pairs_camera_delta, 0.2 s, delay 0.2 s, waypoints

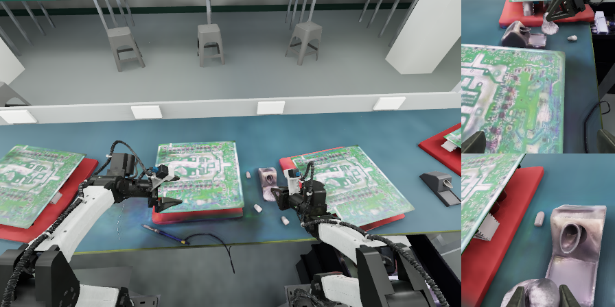R 177 141 828, -51 -27 82, 86 -11 50, 26. L -180 122 715, 86 12 49, 24 76 -60, 87. Camera 830, 0 -64 -77

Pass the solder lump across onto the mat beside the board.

R: position x=-82 y=-40 z=-50 rotation rx=+0.8 ry=-8.3 rz=-9.7 grip=-26 | L: position x=+19 y=-3 z=-7 rotation rx=-1.0 ry=+0.9 rz=-1.3 grip=+1
